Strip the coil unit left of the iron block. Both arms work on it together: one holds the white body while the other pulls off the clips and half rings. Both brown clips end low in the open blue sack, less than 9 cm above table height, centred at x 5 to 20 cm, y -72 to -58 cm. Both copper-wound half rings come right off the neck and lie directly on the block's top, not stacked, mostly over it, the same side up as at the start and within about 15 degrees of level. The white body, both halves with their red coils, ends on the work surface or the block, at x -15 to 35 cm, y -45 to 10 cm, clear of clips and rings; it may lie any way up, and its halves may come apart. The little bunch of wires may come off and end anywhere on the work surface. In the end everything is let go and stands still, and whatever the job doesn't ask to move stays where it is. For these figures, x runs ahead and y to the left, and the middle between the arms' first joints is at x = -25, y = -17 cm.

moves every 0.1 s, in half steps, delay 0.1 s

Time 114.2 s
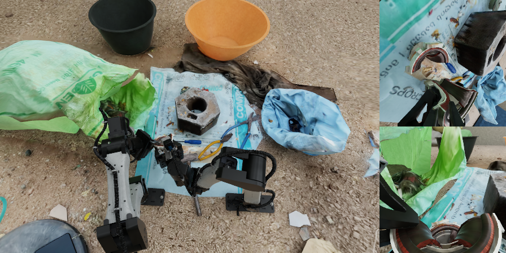C559 R477694346455513588589502545069 L470688341549575545545435561013

R524496458493500497500
R527494450
R529494447496500499500 L494496511507500505490
R528492443496500501500 L489496518509500509490
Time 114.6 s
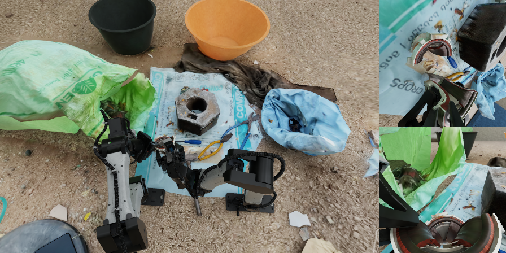C559 R480694342456518588590501544069 L473689337553575539543436564013

R528492443496498501500 L484496527514498512490
R528490441496498503500 L477494536518496515490
R528488441496498503500 L472494543523496519490
R519490449497496505500 L467494551525494521490
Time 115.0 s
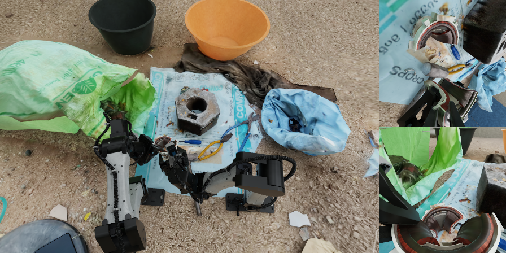C559 R483694337457521588590499544069 L476689333558575532541439568013

R521470448497496507500 L462492560530494524490
R520452444499496506500 L459492565532494524490
R516456459501498504504 L471492547525494517490
R522482487502506498500 L481498523512496510490
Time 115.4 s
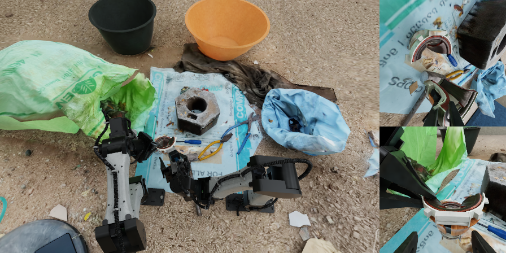C559 R484687328450520584587506550061 L472688339552574542544434561013

R500500500500500500504 L485500510505498509490
R500500500500500500504 L487504506501498508490
L488504504501498508490
R502496502502502502504 L488504504501498508490
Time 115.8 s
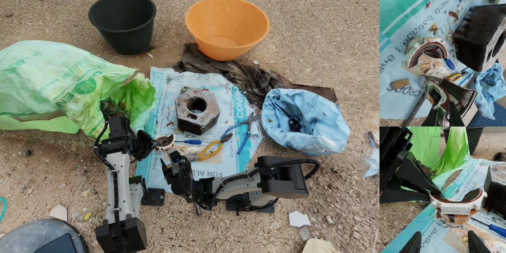C559 R484688328449522583586506551054 L472688340552574543544434560013

R505496503 L488504504501498508490
R505494503502504502504 L488502504501498508490
R505494503502504502504 L488502504501498508490
R505494503502504502504 L490502503503498506490
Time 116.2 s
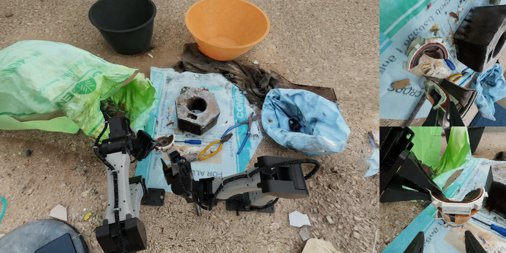C559 R483688328449522583586507551046 L471688340551574543544434561013

R505494503502504502504 L492500503
R505494503502504500504 L493500505
R505494505504504499504 L492502503
R507494505504504499504 L492502503
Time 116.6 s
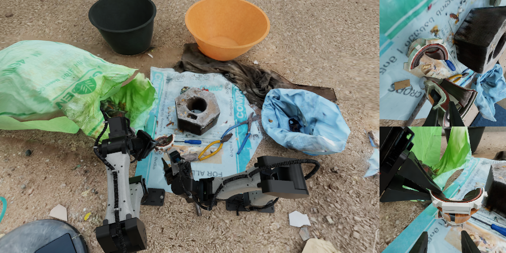C559 R483688328449522583586507551039 L471688340551574543544434561013

R507494505504504499504 L492502503
R505494503504504499504 L494502503
R507494503504504499504 L494502503
R507494503504504499504 L494502503
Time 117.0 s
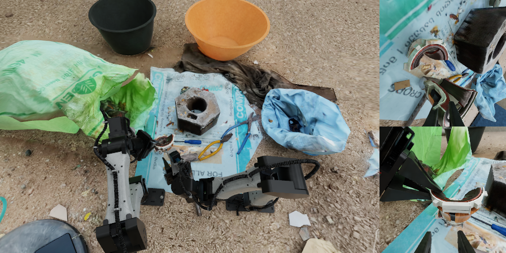C559 R483688327449523583586507551029 L471688341551574544544434561013

R507494505504506499504 L494502503
R507494505504506499504 L494502501
R507494505504506499504 L494502501
R507494505504506499504 L494502501
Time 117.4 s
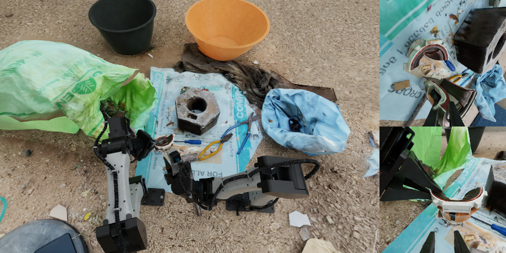C559 R483688327449523583586507551021 L471688341551574544544434561013

R507494505504506499504 L494504501
R507494505504504499504 L494504501
R507494505504504499504 L494502503
R505494505504504499504 L494504501
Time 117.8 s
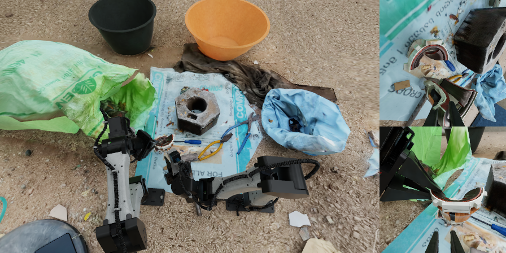C559 R483688328449522583586507551012 L471688341551574544544434561013

R507494505504504499504 L494502501
R507494505504504501504 L494502501
R505494505504504501504 L496502501
R507494505504504499504 L496502501
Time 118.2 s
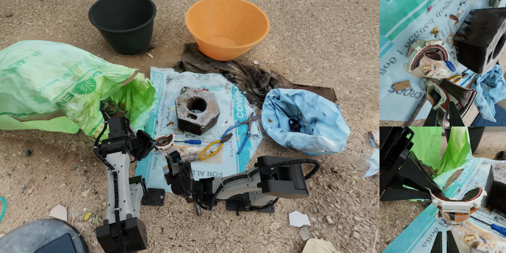C559 R483688328449522583586507551004 L471688341550574544544434561013

R507494505502504502504 L496502501
R507494505502504502504 L496502501
R505494505502504502504 L496502501
R507494505 L496502501
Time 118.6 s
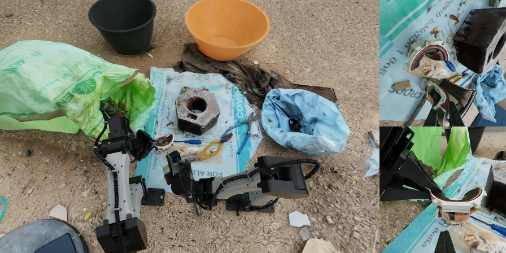C559 R483688328449522583586507551000 L471688341550574544545434561013

R507494505 L496502501
R505494505
R505494505
R507494503
